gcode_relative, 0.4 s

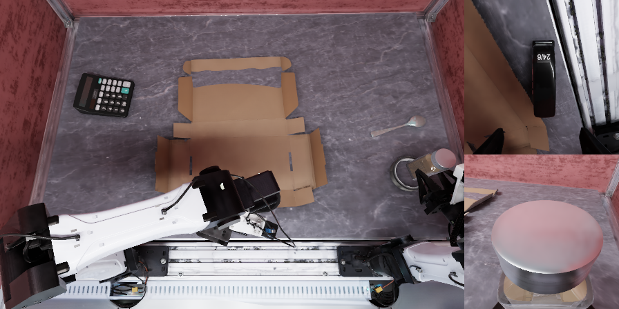R 203 -423 85, 93 25 -28, 26 -97 0, 47. L 98 71 102, 2 4 -100, -94 34 -1, 71. Camera 19 38 786, 31 1 -95, 0 -100 -2

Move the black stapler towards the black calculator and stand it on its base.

T1 G91 G1 X1.9 Y0.8 Z-15.1 A-0.4 B0.6 C-0.5 S1.9
T2 G91 G1 X-7.2 Y-9.7 Z-50.4 A4.7 B-1.4 C0.8 S52.1
